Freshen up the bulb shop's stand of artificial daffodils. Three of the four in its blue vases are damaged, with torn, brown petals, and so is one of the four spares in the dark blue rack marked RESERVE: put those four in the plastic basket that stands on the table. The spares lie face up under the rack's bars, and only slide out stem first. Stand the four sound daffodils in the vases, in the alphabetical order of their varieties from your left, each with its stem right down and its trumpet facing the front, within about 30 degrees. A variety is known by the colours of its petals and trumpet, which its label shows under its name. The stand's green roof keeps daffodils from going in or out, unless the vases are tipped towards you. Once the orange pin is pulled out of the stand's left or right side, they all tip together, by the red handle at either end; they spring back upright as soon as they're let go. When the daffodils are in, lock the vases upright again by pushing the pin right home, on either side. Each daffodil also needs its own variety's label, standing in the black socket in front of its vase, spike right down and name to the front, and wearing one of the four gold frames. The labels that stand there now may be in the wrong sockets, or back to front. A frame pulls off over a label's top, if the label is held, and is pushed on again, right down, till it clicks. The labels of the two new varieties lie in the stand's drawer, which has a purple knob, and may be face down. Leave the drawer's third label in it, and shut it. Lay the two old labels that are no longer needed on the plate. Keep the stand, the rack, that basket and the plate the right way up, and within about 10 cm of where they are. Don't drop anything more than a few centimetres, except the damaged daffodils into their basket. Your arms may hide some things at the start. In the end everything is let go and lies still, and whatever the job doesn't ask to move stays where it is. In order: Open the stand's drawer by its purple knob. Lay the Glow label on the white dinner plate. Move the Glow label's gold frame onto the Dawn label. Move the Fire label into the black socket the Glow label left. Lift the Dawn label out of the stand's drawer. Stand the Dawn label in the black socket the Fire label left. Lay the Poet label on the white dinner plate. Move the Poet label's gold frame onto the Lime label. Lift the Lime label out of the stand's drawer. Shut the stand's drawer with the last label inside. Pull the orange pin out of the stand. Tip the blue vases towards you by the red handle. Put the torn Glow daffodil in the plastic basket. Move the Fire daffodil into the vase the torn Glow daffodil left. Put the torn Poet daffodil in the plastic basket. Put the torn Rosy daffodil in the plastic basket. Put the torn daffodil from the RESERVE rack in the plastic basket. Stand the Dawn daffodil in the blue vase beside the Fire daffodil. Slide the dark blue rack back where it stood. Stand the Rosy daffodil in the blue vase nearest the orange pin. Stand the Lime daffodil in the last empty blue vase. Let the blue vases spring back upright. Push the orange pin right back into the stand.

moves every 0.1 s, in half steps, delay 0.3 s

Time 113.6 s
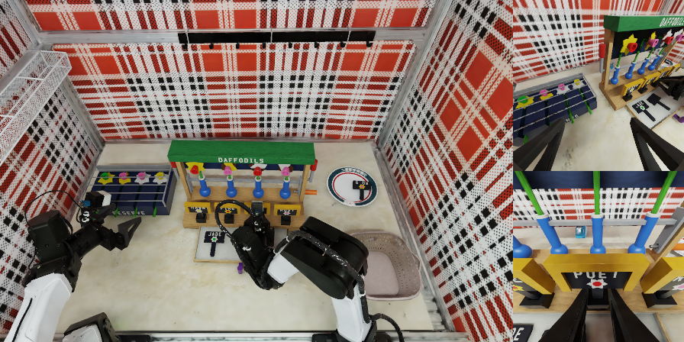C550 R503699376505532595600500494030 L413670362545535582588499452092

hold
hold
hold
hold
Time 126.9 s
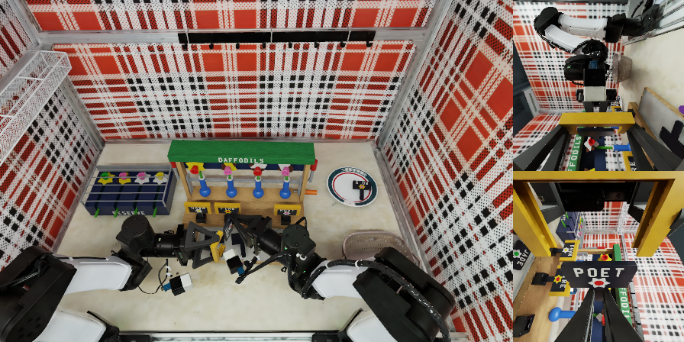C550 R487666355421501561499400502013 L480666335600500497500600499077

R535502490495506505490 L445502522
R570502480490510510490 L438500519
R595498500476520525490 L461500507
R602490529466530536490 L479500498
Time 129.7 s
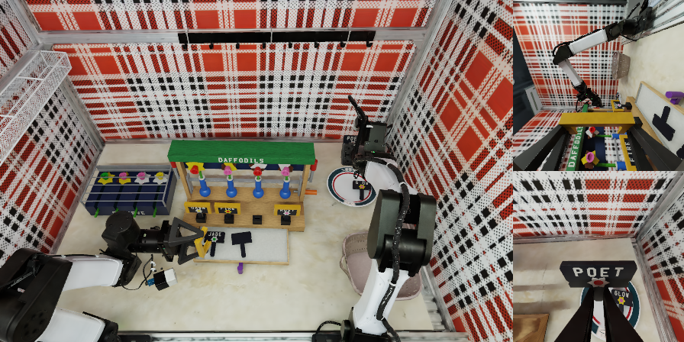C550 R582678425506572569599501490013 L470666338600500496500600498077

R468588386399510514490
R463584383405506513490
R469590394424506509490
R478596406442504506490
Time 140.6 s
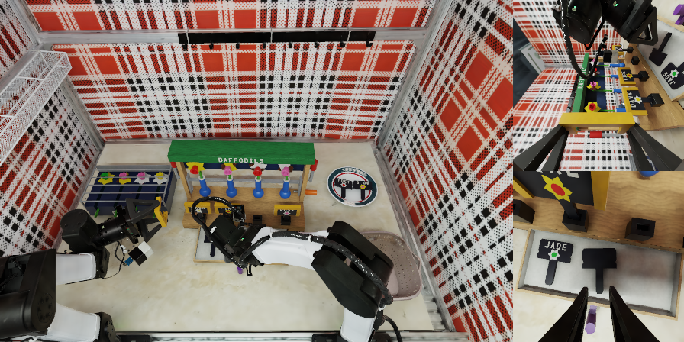C550 R491704353494587549599500512029 L439665361590499543501600500077

R503530506
R503520506
R503518504
R503518506
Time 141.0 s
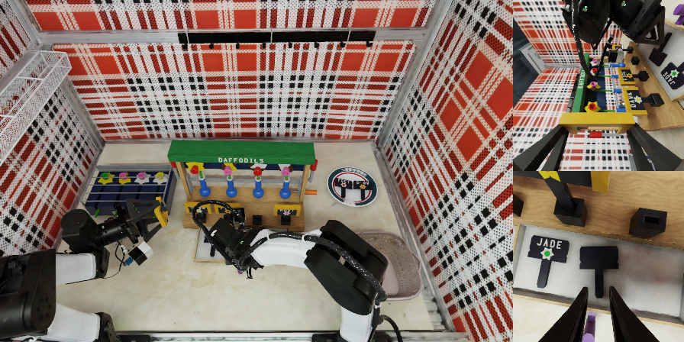C550 R491709353495587548599500512029 L439665361590499543501600500077

R505518503
R507522503
R507522503
R507520503
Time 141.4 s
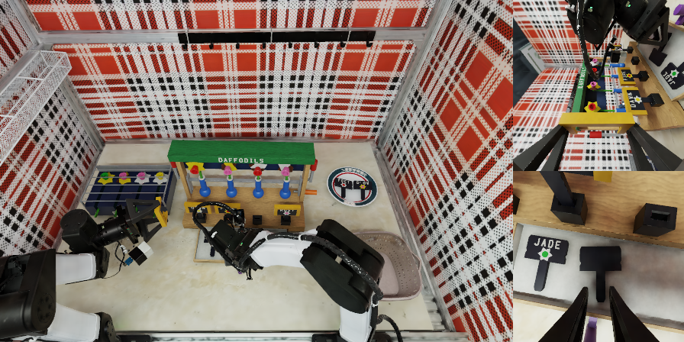C550 R491711354494587549599500512029 L439666361590499543501600500077

R507516503
R505510503
R505508503
R507508503
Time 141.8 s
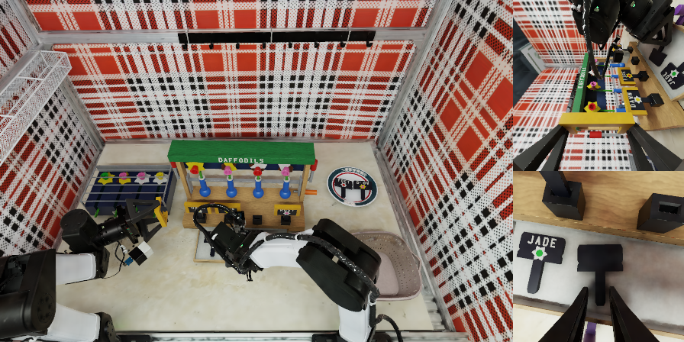C550 R491713353494587549599500512029 L439666361590499543501600500077

R507508503
R506508501
R506506501
R504504499
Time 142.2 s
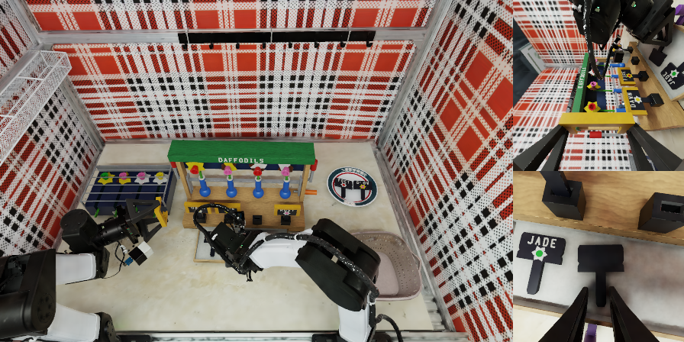C550 R491713354494587549599500512029 L439666361590499543501600500077

hold
R502502498
R502502498
R502502498
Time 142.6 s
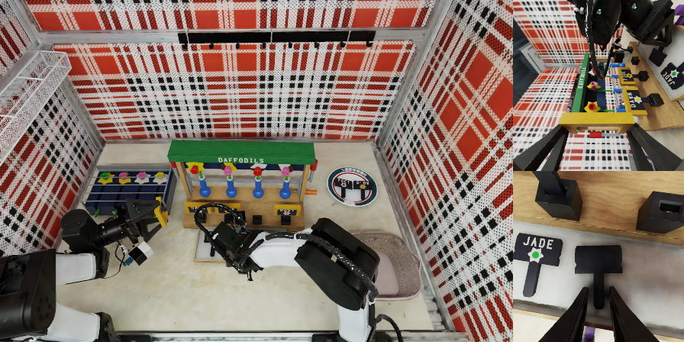C550 R492713354494587549599500511029 L439666361590499543501600500077

R502502498
R502502498
R502502498
R502502498
R502502498
R502502498
R502502498
R502502498
R502502498
R502502498
R501502496
R502502498500500498470
R502502498500500498470
R501502496500500498488
R501502496500500498488
R502502498500500498488
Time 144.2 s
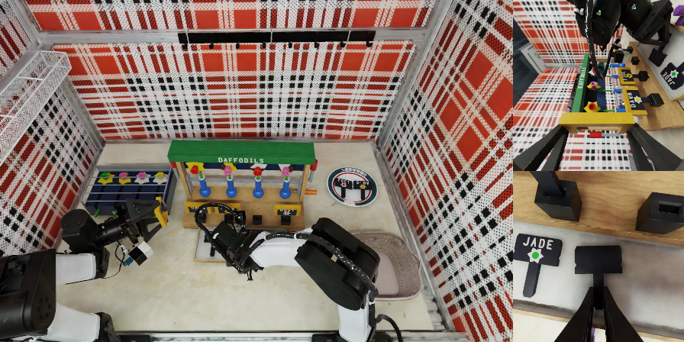C550 R492713354494587549599500511013 L439666361590499543501600500077

R501488496
R502472498
R499440480
R496408464500498500490
R489394459499486504490
R476390466498476511490
R472424478490456514490
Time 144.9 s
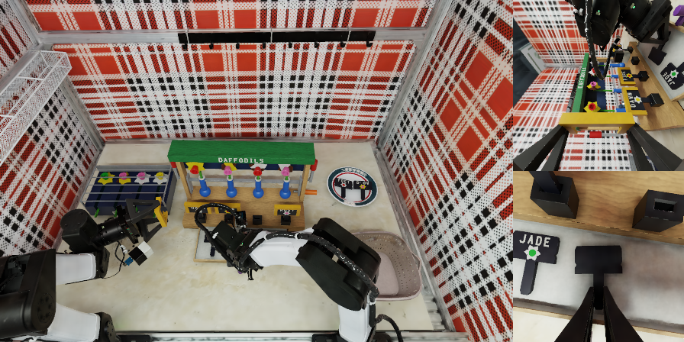C550 R494711351499589545599496512013 L439666361590499543501600500077

R468456489484436513490
R457474499485420517490
R453474508488410524490
R441464512500404535490
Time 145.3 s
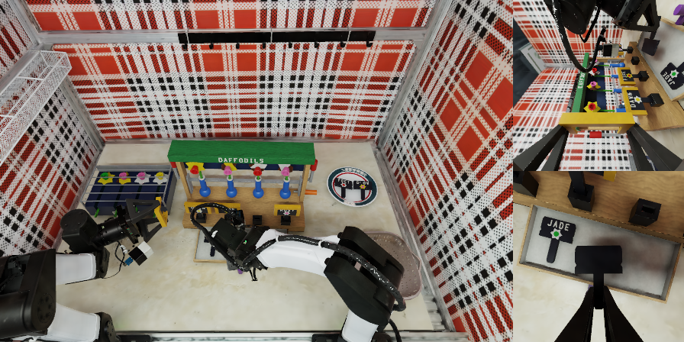C550 R492702345490592537596500528013 L439666361590499543501600500077

R432456516510400543490
R429448523523400551490
R429440525532402555490
R432432530543406560490
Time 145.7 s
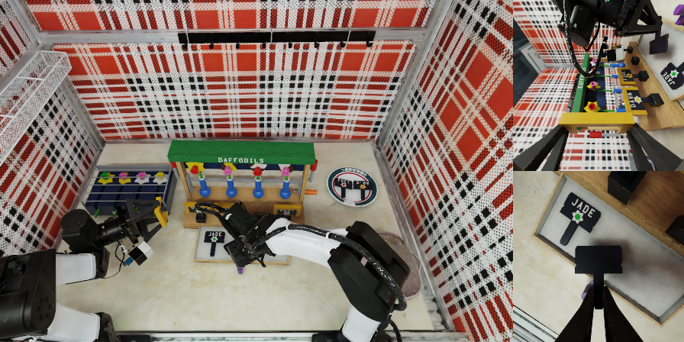C550 R491703347471594519578512562013 L439666361590499543501600500077

R434424532549410562490
R439420535560414563490 L541498481500512500490
R445416534566418564490 L581496462498522500490
R455414532574424562490 L606494443498530500490
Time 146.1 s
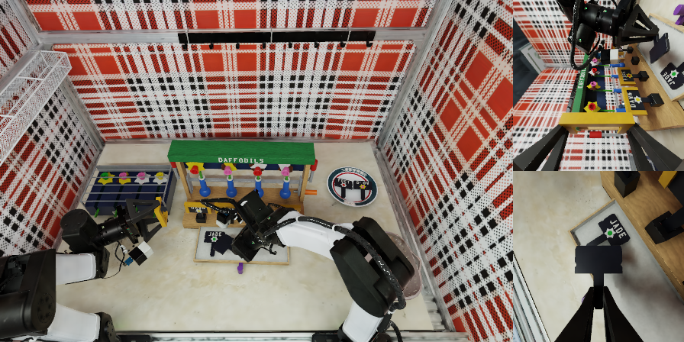C550 R486700350445583508543519588013 L439666361590499543501600500077

R461412531578428562490 L603488437502528502490
R468408528584434561490 L592490435504524501490
R474404527588438560490 L588494432504524501490
R483406521593442559490 L553496456504512501490
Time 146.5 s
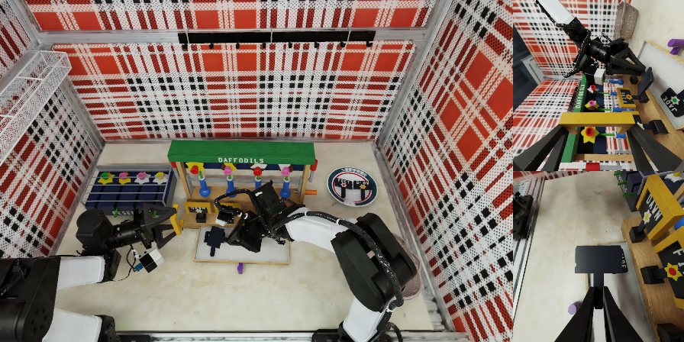C550 R482693354424565504508502600013 L456665352597500525501600498077

R489404520597444558490 L522494484
R496406513599448556490 L499494504504494501490
R501408508601452554490 L495494507506494501490
R508410501604456551490 L495492507506494499490
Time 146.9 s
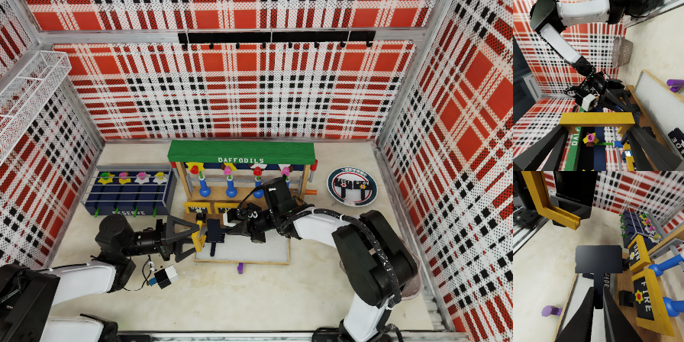C550 R482685358410543502486467593013 L467665342599501512500600497077

R511414496606460549490 L497490505508496499490
R516418489609464546490 L496490503506496499490
R518422485609468544490 L498492502506498499490
R521426478613472541490 L498494500
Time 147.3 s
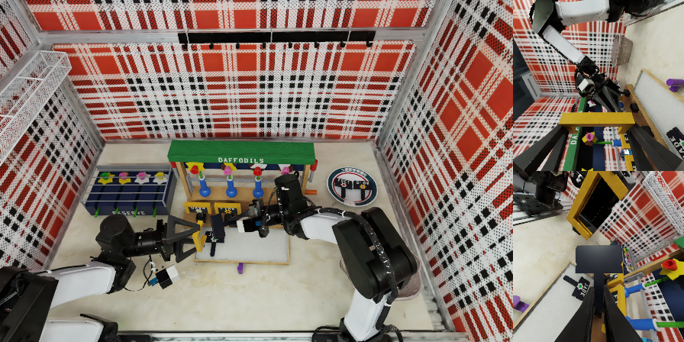C550 R484678359403523498482430569013 L467666343599501514499600496077

R520428476615476541490
R515438479589482531490
R508448486563488522490
R503456491539492514490
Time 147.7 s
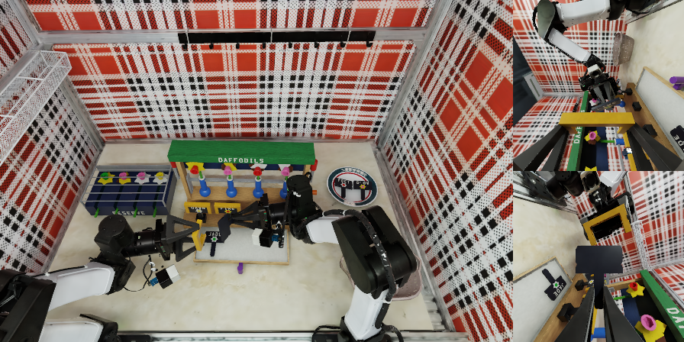C550 R488671357401506492492403525013 L467665342599501515499600498077

R501466496526496510490
R500472498520498509490
R500474500517498507490
R500480500513498504490
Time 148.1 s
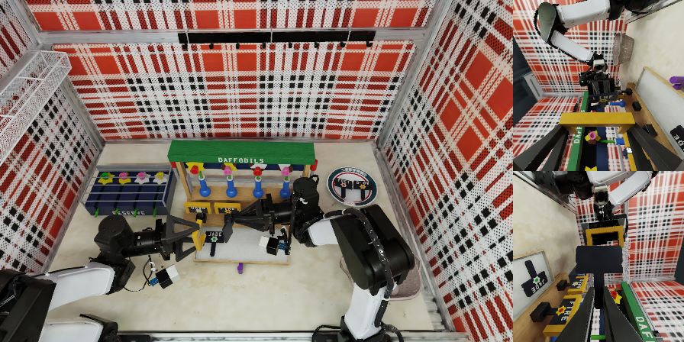C550 R488668356401502488497400509013 L467664343599501515500600499077

R500488500507500503490
R500490502
R500490502
R500494502
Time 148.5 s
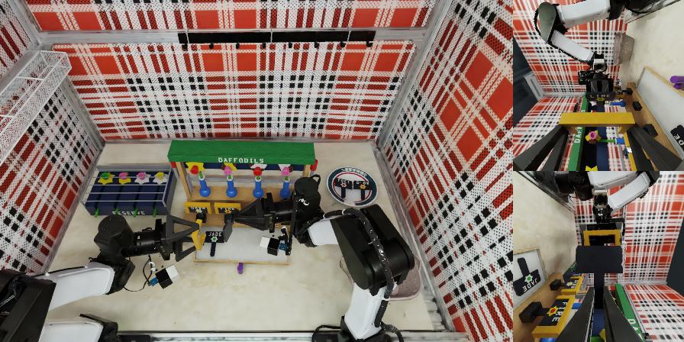C550 R488667355401500487499400504013 L467664343599501515500600499077

R500496502
R500496502
R500496502
R500496502
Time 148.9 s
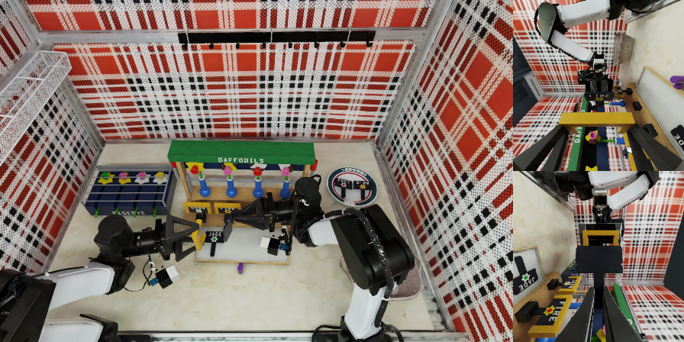C550 R488666355401500488500400502013 L467664343599501515500600499078

hold
hold
hold
hold
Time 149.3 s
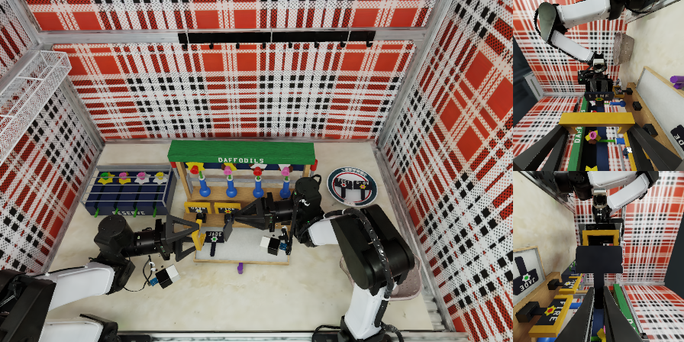C550 R489666355401500488500400503013 L467664343599501515500600499078

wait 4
L514502489500508500490
L527502479500514500490
L540502471500520500490
L547500465500524498490
L535494478502518498490
L531490482502516498490
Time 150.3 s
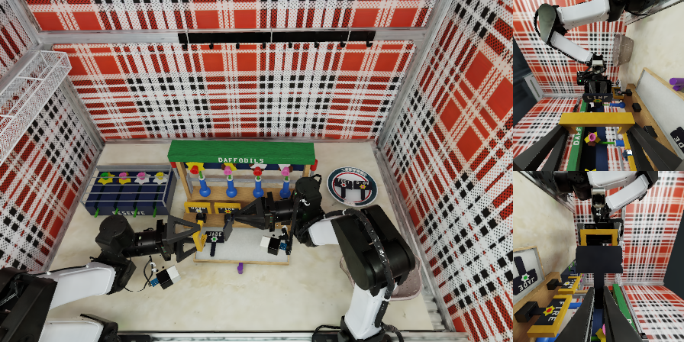C550 R489665355401500488500400502013 L469665341599501511499600498078

L529484483504516497490
L533486480504518497490
L526490485502514498490
L523490490502512498490
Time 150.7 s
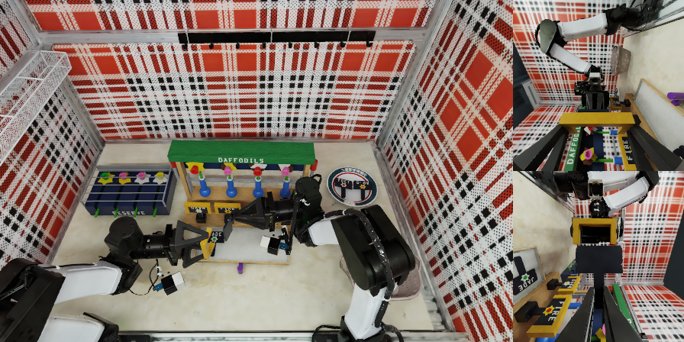C550 R489665355401500488500400502013 L475666337600501502499600498078

L523488492502512498490
L525488494502512498490
L522488500502510498490
L519490507500508498490
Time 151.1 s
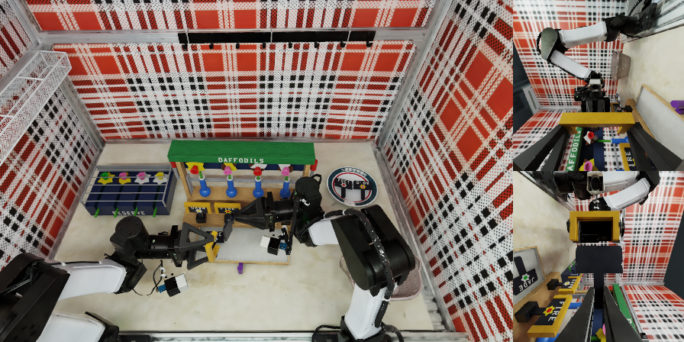C550 R489665355401500488500400502013 L477666335600501499499600498078

L516490509500506498490
L513490506500506498490
L510490500502506498490
L510490496502506500490
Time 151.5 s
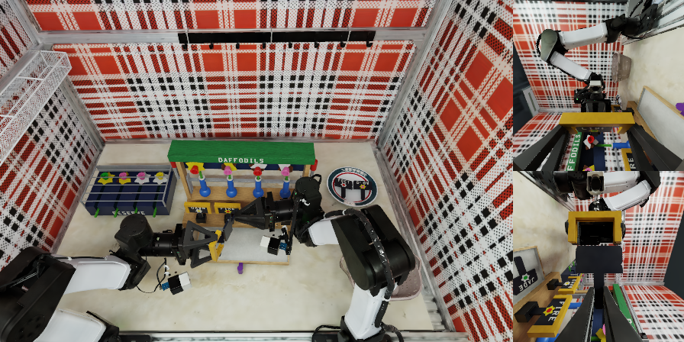C550 R489665355401500488500400502013 L479666337600500497499600498077

L510490496502506500490
L510490496500506500490
L510492496502506500490
L507494495
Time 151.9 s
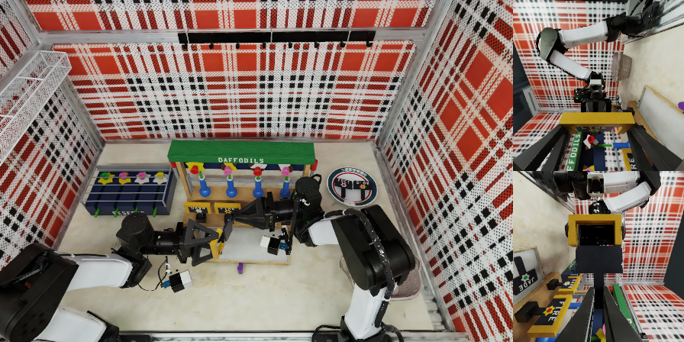C550 R489665355401500488500400502013 L479666337600500497500600498078

L505498495
hold
hold
hold
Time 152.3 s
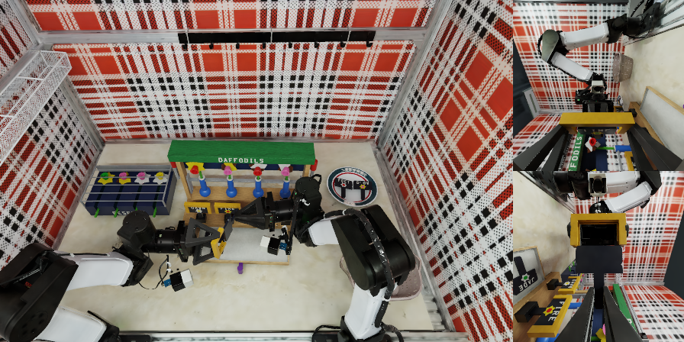C550 R489665355401500488500400502013 L480665337600500495500600498078

hold
L501498504
L504498510
L504500511
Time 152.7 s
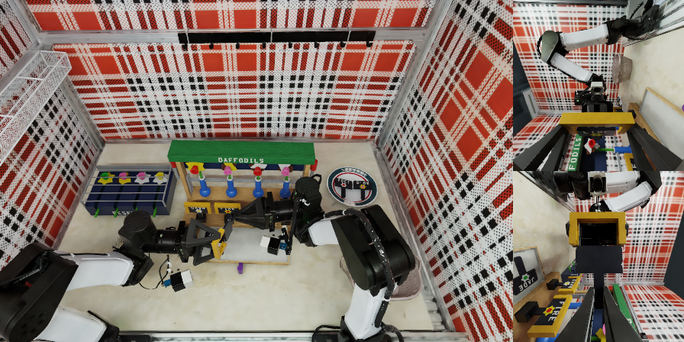C550 R489665355401500488500400502013 L480665337600500494500600498078

L504504513
L505508517
L507506519
L508504521
L506504521
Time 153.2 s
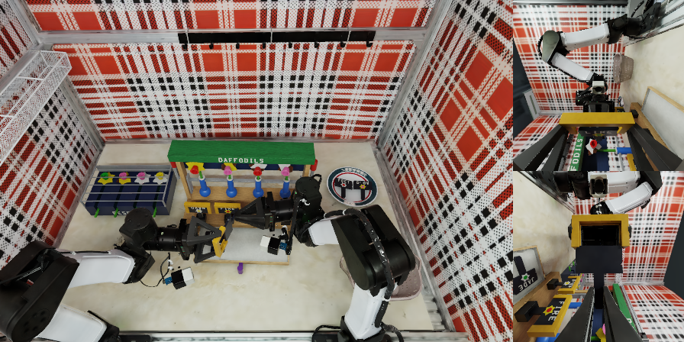C550 R489665355401500488500400502013 L481664338600500494500600499078

L505504517
L505502519
L506502521
L504502522
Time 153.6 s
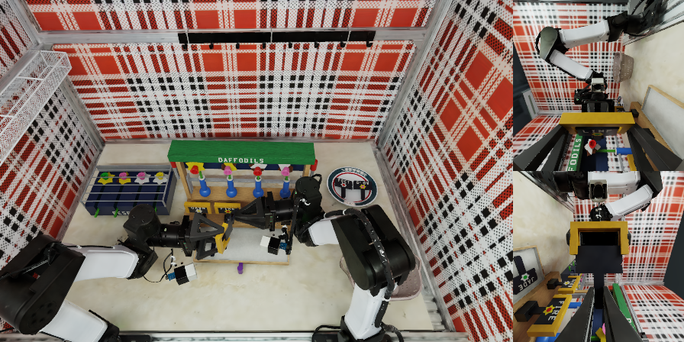C550 R489665356401500488500400502013 L482665341600500493500600498078

R495502497 L504502524
R495502495 L504502526
R495502495 L505502528
R495502495 L505502528
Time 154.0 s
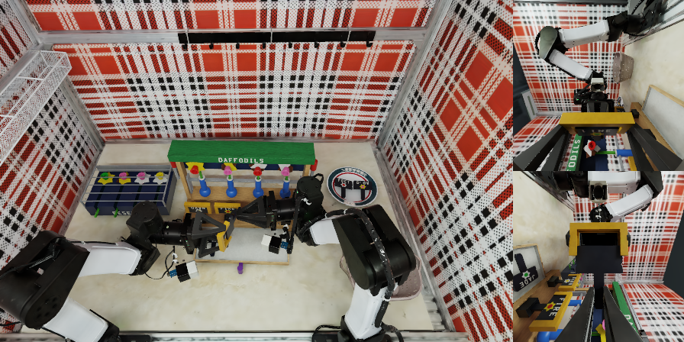C550 R490665356401500489500400502013 L483665342600500492500600498078

R495502497 L505502528
R496502499 L504502526
L504502526
L503502528
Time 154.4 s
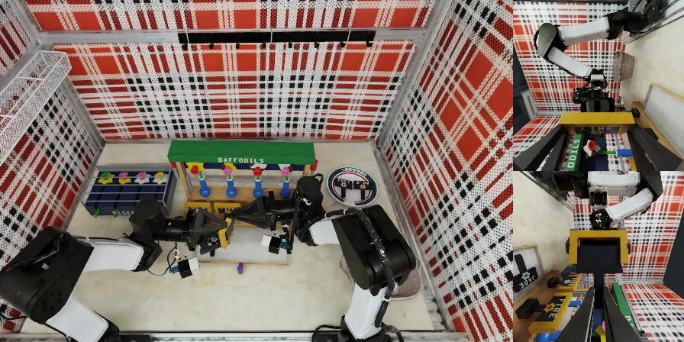C550 R489665356401500488500400502013 L484665345600500492500600498078

L503502528
L500500500500500500490
L500500500
hold
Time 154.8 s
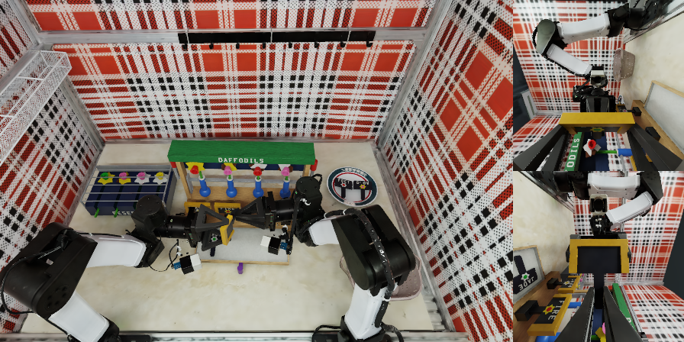C550 R489665356401500488500400502013 L485665346600500491500600499078

hold
L500500498
L497500496
R500502498498498500518 L497500496
R500502500500500500518 L497500496
R500502500498500498515
R505502505
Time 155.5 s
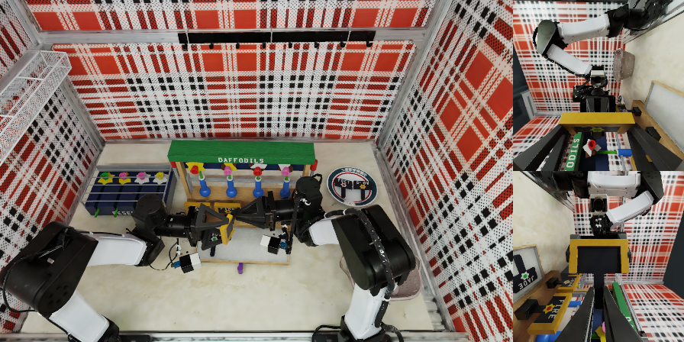C550 R489665356401500489500400502014 L484665346600500491500600499078

R507502507
R507500507
R505498505
R505498503
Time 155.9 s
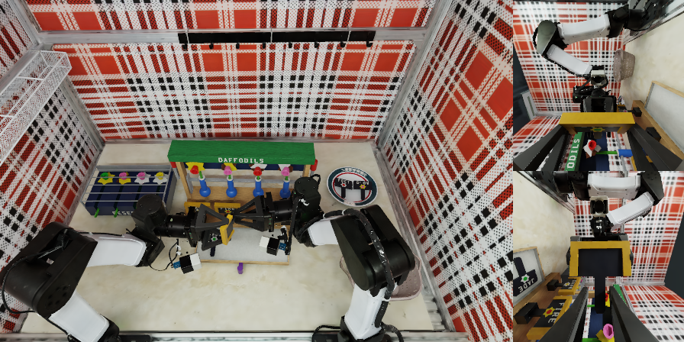C550 R488666355401500487500400503029 L485665346600500491500600499078

R532498507
R560498508
R581492512492506499500 L520502521476488502490
R585486508484510499500 L542506543452474506490
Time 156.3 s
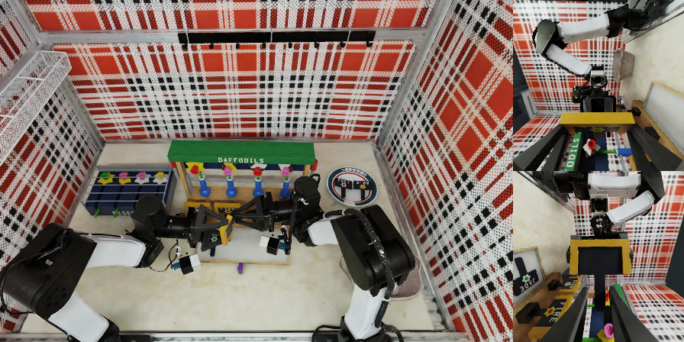C550 R489666356401500488499400504029 L484665346600500492499600498078

R582480506461522497500 L556508563430462508490
R581478512438534496500 L561510581420452508490
R584480514423544499500 L554518590414444507490
R584490516415550501500 L550528591410440506490
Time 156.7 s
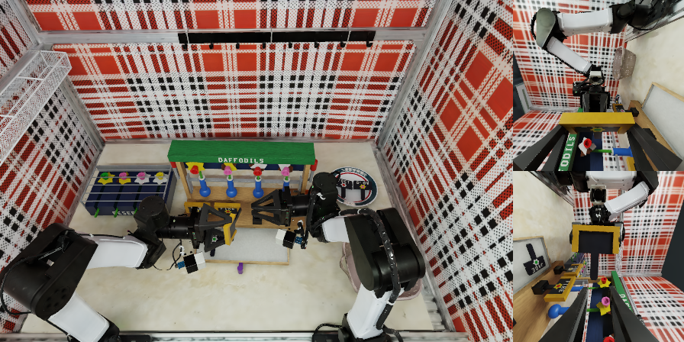C550 R503663361400500497500400507029 L489665348600501499498599484077

R586504514410554506500 L544534590407438504490
R585512512406556510500 L540534588409434502490
R586524503405558514500 L532532582412430497490
R585530497406558520500 L529532576416428494490
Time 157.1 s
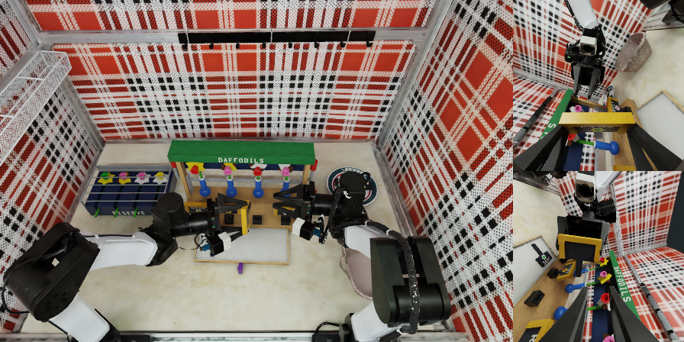C550 R517657363402503521505407536029 L498666358597508522504586449077

R583536490407558524500 L520532570421424489490
R582542484407560528500 L516530566425422489490
R579548476410560534500 L506528558432418483490
R578556470413562537500 L501524553438414480490
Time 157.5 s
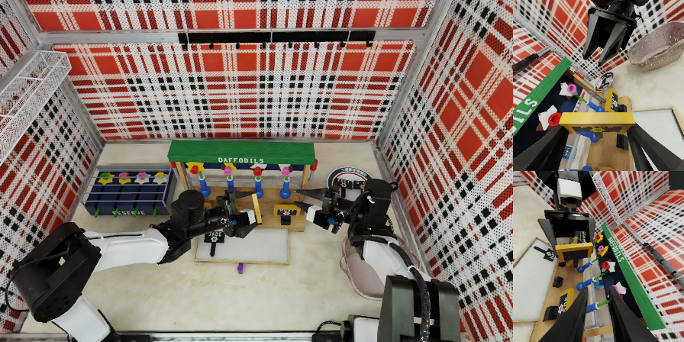C550 R532656364412509547526427563029 L504668366587521546526560424077

R573564463416562541500 L493524542445410477490
R570566459418562543500 L488522537451406474490
R565570452423564546500 L480524526462404468490
R562574449425566548500 L473524519471402464490
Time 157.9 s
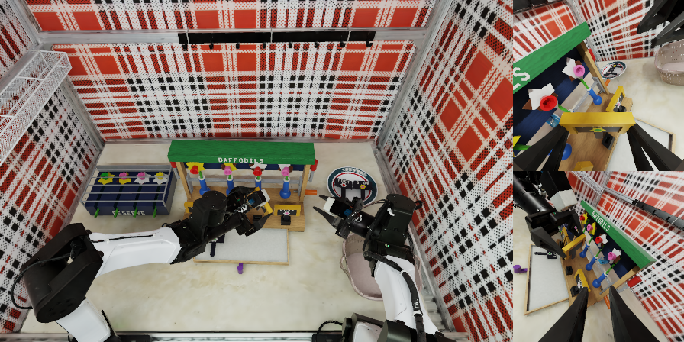C550 R545660360429519568557458571029 L506670371567533567558534425077

R540564461444546538500 L467528506485400460490
R519548478460526527500 L463526496495400458490
R505536491475512519500 L465526506503412461490
R501528496484506513500 L467524518510426466490
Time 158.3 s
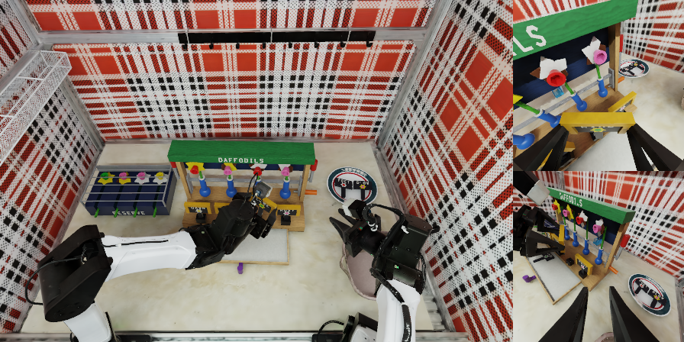C550 R555665353449529581582489556029 L505674370539538584587513453077

R499518496491504508500 L470526548510446478490
R500516498493502505500 L479528565508464486490
R500512498494502503500 L492526558505480493490
R500508500 L496524547504486497490
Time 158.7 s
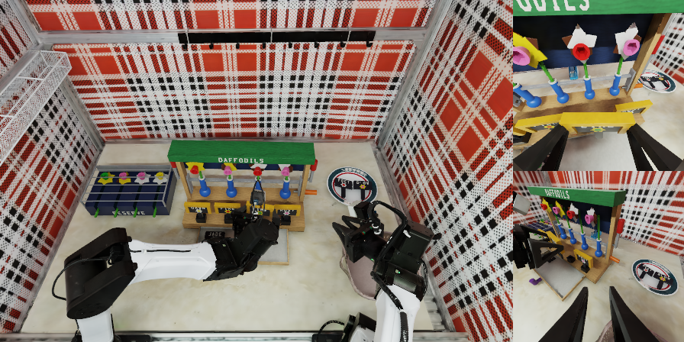C550 R556668352450533580585500553029 L502680370512533594599500488077

R500504500 L503514528504492497490
L507506519503494495490
L507500515503494495490
L507498515505494495490
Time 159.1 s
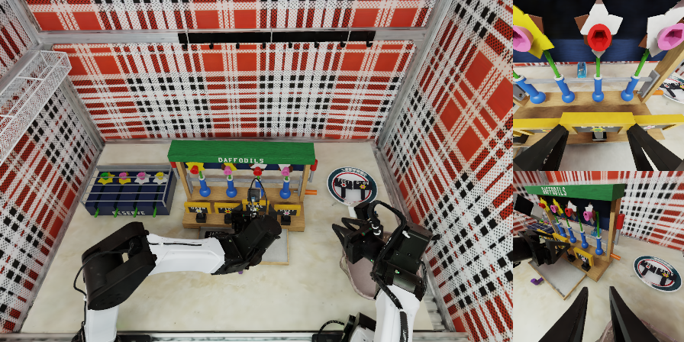C550 R556670352450535580585502552029 L501684375506534594600500493077

L505500515503494495490
L504502513504496497490
L502502512
L499500508
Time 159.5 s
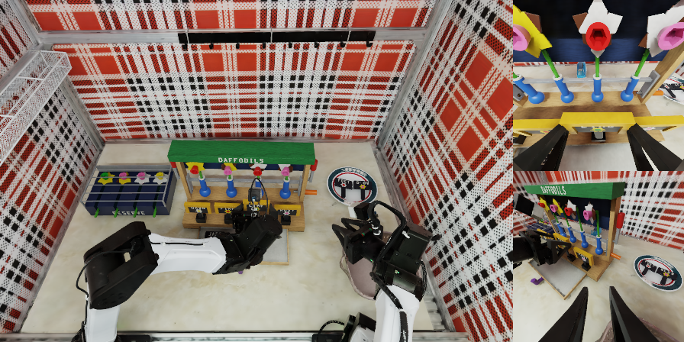C550 R556670352450535579585502552029 L501683375506533594600499493078

L497496507
L499496504
hold
hold
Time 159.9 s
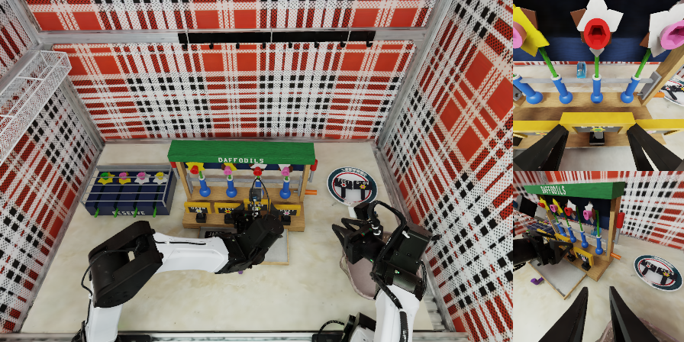C550 R556670352450535579585502552029 L502684376505532595600498495078

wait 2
L501504496
L503508491
L503510491498502502490
L502514489
L501512492
L501512492
L501512492
L501512492
L499512492
L499510492
L499508494
L501504494
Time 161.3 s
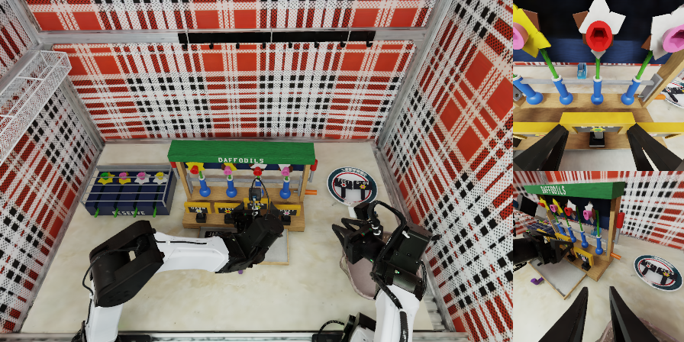C550 R556670352450535579585502552029 L501684377505532595600498495078

L501502496
hold
hold
hold
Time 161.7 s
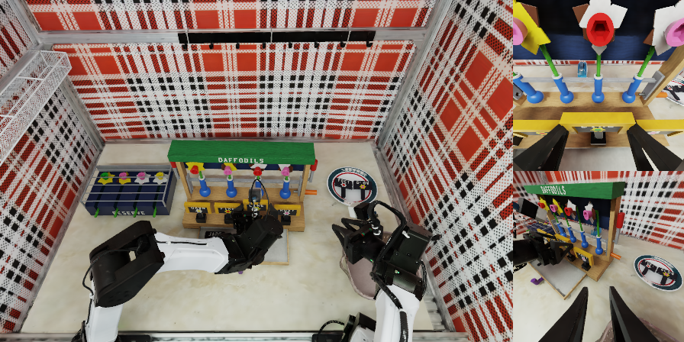C550 R556670352450535579585502552029 L501685376505532595600499495078

hold
L500502500498500502490
L502506502
L502510502
L502514502
L502514502499500504490
L504514501
L504514501
